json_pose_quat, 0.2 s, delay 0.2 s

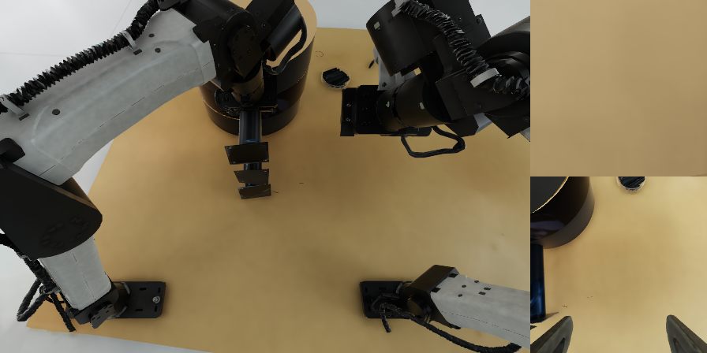R 289 -187 243, 52 -2 -86, -2 -100 1, 80. L 378 19 186, 45 -1 -89, 0 -100 2, 39. Camera 31 -14 572, 41 1 -91, 0 -100 -1
{"right": {"position": [0.289, -0.187, 0.243], "rotation": [0.006, 0.963, -0.009, 0.268], "gripper": 0.080}, "left": {"position": [0.378, 0.019, 0.186], "rotation": [0.008, 0.973, 0.004, 0.229], "gripper": 0.039}}

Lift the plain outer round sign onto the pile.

{"left": {"position": [0.371, 0.032, 0.160], "rotation": [-0.037, 0.980, 0.016, 0.196], "gripper": 0.000}}
